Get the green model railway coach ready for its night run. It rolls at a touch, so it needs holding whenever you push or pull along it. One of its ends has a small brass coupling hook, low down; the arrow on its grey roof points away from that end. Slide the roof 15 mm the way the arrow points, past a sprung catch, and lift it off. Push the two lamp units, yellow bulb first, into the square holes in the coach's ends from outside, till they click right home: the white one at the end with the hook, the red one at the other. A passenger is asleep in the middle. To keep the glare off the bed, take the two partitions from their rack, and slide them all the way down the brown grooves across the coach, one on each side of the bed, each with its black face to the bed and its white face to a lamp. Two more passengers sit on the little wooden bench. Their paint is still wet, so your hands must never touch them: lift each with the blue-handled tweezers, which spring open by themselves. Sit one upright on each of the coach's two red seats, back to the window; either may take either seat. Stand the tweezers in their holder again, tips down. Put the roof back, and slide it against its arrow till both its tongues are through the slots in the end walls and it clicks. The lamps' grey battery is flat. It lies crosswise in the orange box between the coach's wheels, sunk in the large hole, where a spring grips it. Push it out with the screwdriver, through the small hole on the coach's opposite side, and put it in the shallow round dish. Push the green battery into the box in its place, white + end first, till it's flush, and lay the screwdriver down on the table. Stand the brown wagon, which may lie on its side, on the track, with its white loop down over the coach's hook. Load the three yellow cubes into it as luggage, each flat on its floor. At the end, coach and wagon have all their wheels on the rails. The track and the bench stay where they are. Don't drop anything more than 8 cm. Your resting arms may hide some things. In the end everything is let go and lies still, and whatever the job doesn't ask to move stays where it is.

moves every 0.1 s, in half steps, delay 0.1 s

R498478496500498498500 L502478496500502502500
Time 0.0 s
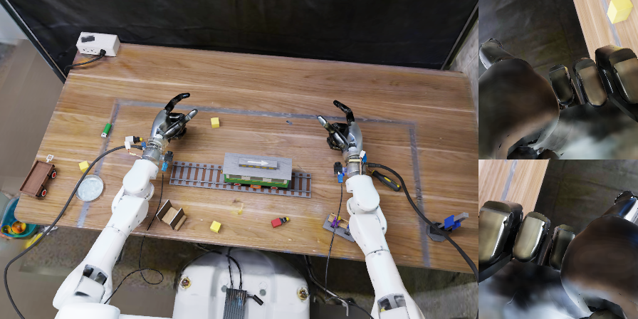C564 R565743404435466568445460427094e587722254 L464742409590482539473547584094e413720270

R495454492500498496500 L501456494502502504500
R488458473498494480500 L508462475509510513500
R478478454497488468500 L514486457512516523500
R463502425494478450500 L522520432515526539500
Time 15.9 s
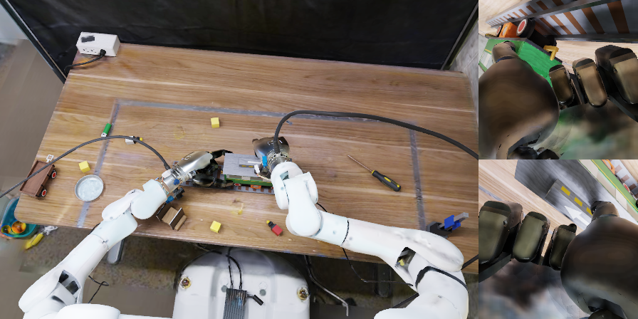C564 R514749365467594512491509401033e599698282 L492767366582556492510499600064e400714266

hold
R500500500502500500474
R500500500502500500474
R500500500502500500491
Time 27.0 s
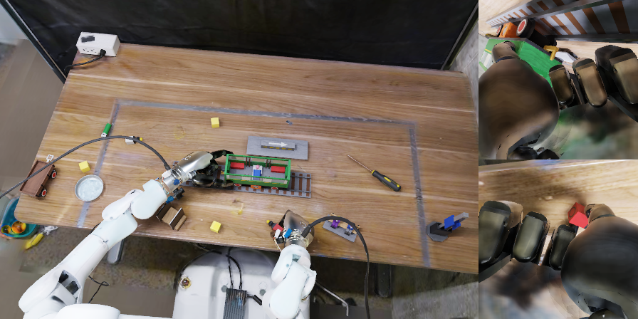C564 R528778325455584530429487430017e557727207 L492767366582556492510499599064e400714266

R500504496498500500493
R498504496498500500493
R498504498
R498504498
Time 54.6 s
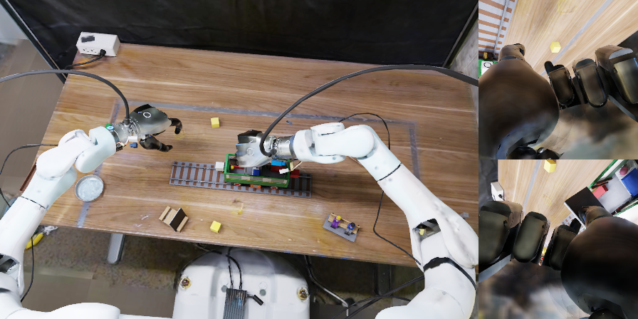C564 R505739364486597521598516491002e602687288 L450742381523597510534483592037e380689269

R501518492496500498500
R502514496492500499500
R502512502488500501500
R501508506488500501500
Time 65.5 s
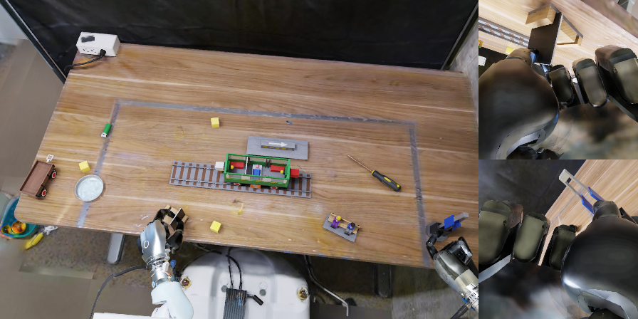C564 R643751312538543582591496460039e610684186 L453767331534564569414492550003e428712192

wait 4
L498474500
L500448500
L500438500
L504448498
L512464501500514500500
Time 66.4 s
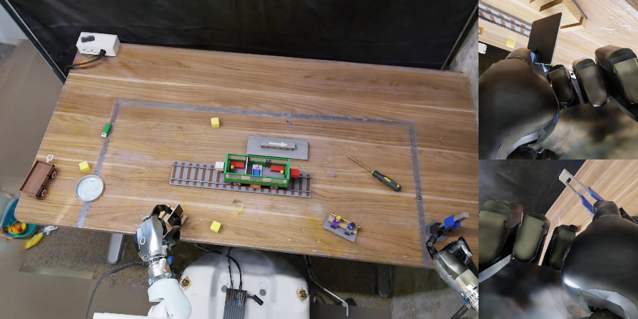C564 R643751312538543582591496460039e610684186 L452758331534564569414492550003e425710192

L521474506500526500500
L526490518502544502500
L532500525504558502500
L529506532504566506500
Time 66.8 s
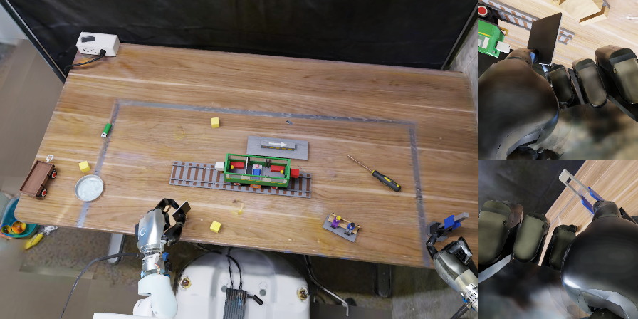C564 R643751312538543582591496460039e610684186 L460756334554563556432494573003e412707197

L527506536506566505500
L521500536506556505500
L517502531504544506500
L523504530504548504500
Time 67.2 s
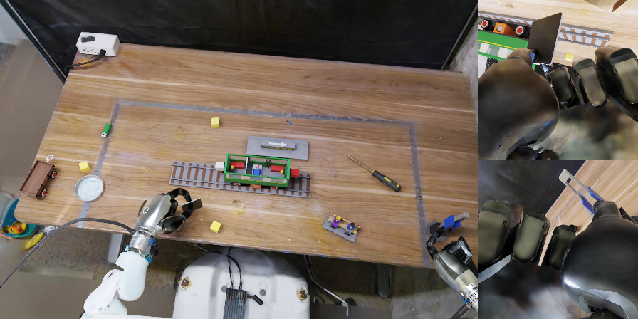C564 R643751312538543582591496460039e610684186 L466757339571563532466491593003e394705213

L531506531504558504500
L532506541506564505500
L538506545506568503500
L532510541506556501500
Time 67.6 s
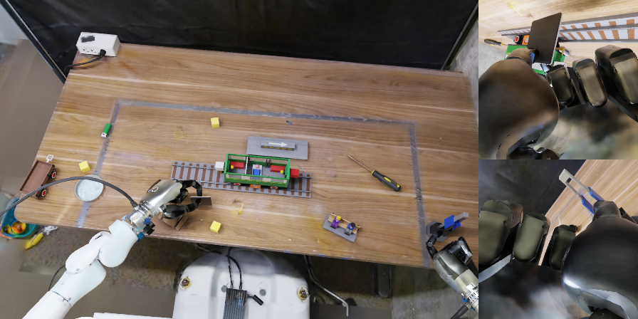C564 R643751312538543582591496460039e610684186 L474759343577563499509489599003e388706236

L524510540506544501500
L516528525502526502500
L510540517502512500500
L506532503
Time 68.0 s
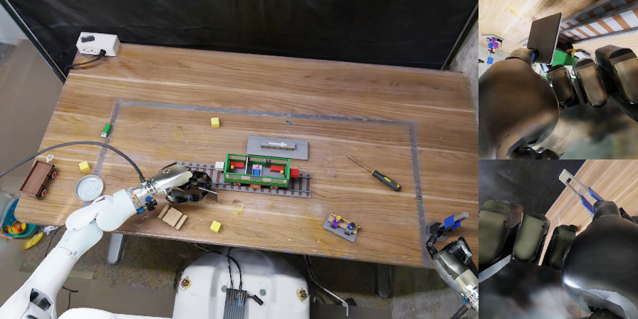C564 R643751312538543582591496460039e610684186 L477764348575564485530487595003e391709256

L504512500
hold
hold
hold
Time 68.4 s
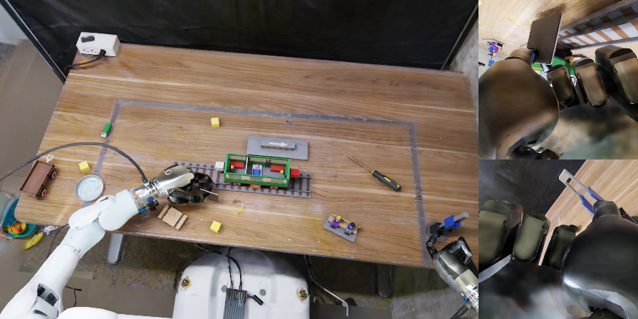C564 R643751312538543582591496460039e610684186 L477765348575564485530487594003e393711258

hold
L502506498
L502512498
L502512498
L500512500
L500512500
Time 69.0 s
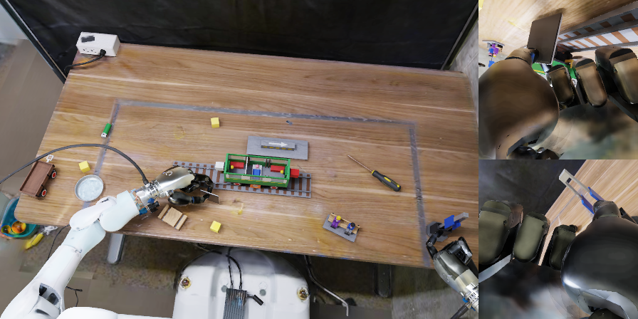C564 R643751312538543582591496460039e610684186 L477767348575564485530487594003e394711259

L500510500
L502504500
hold
L502502500500500502514
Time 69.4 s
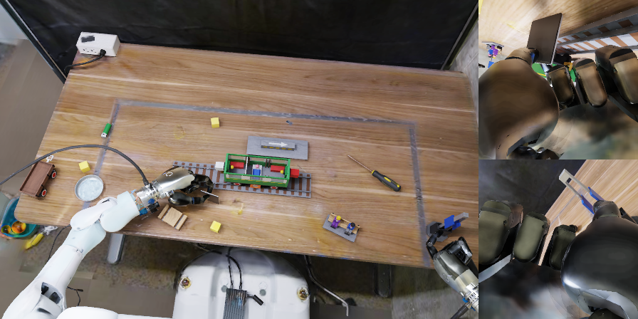C564 R643751312538543582591496460039e610684186 L477768348575564485530487594003e395712259

L500502498500500502508
hold
hold
hold
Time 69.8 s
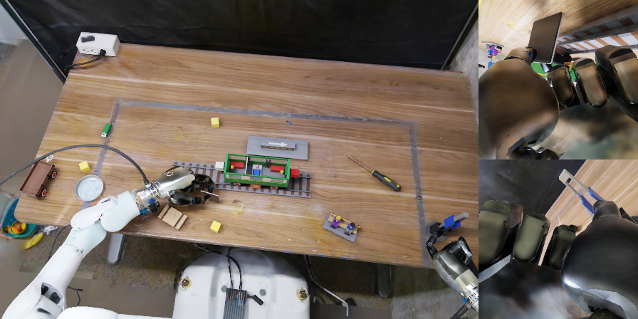C564 R643751312538543582591496460039e610684186 L477768348575564485530487594007e394711258

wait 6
L502500500503498512500
L502500500506498524500
L504494498508498527500
L504494496511498529500
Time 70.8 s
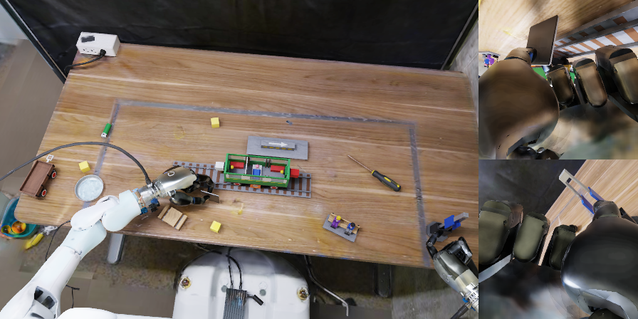C564 R643751312538543582591496460039e610684186 L477769349566575489530488595007e391709255

L506496496511498529500
L508494495509498529500
L506494496509496529500
L506492496509496529500
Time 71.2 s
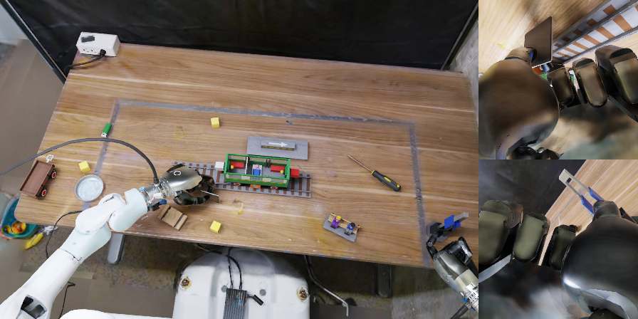C564 R643751312538543582591496460039e610684186 L477769349547588496530489595007e387706251

L507494493509498529500
L508494495509498529500
L508494497509498529500
L509496493509498529500
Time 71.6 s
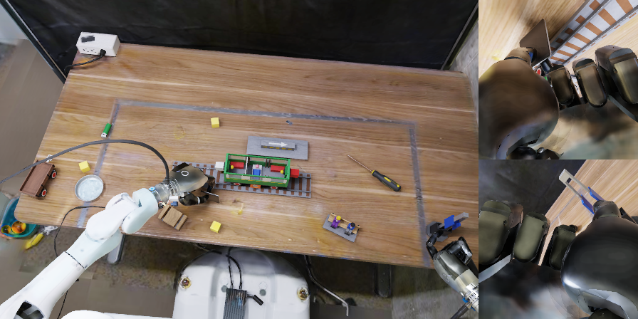C564 R643751312538543582591496460039e610684186 L476770349526597502530490595007e386705249

L512494495508498527500
L514492497508498527500
L514494497508498527500
L516494497508500527500
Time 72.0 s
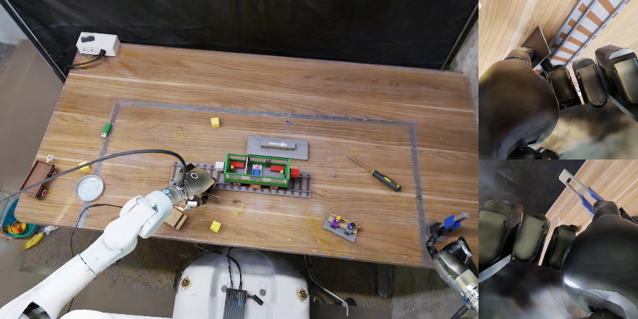C564 R643751312538543582591496460039e610684186 L475770349503600509530491595007e389708251

L516496497508500527500
L514494497508498527500
L516496497508498525500
L516498497506500524500
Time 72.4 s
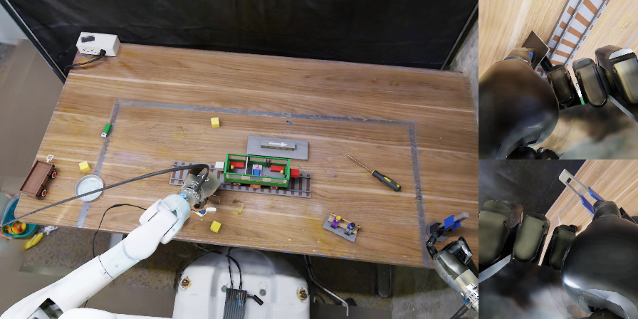C564 R643751312538543582591496460039e610684186 L475769349481597515530491595007e393712254

L516500497503500512500
L512498497
L506498499500500500494
L504498500500502500494
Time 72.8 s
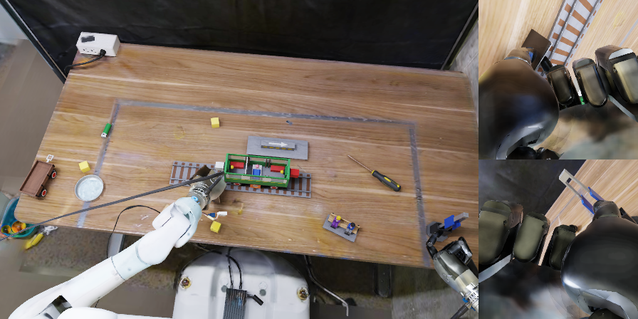C564 R643751312538543582591496460039e610684186 L477769348476596516530492595003e396714256

hold
hold
hold
hold
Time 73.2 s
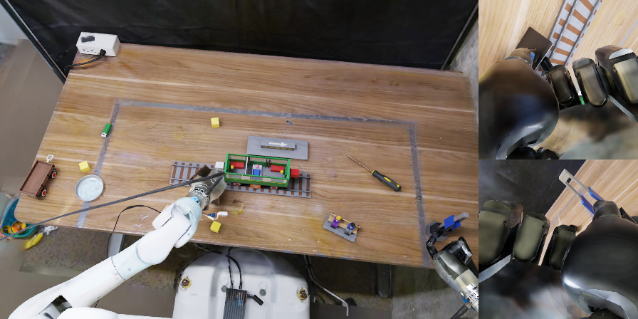C564 R643751312538543582591496460039e610684186 L477769348476596516531491595003e396714256

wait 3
L500470500
L500442500
L499396506
L499368508
L507364515506504499500
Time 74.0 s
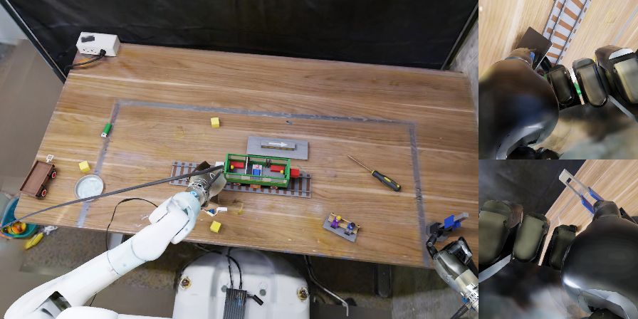C564 R643751312538543582591496460039e610684186 L477753347476596514531494595003e395711261

L514376519506510499500
L526416520506524499500e481458558
L536444527508536501500e475450554
L536474527508538505500
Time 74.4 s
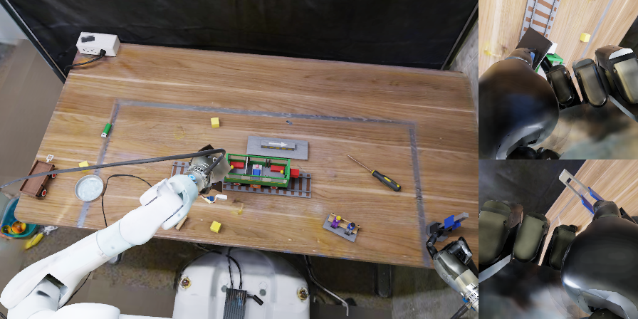C564 R643751312538543582591496460039e610684186 L483736349480596520547491588003e393706271

L536490525506536503500
L548498526506546503500
L559498531508558505500
L553498532506552505500
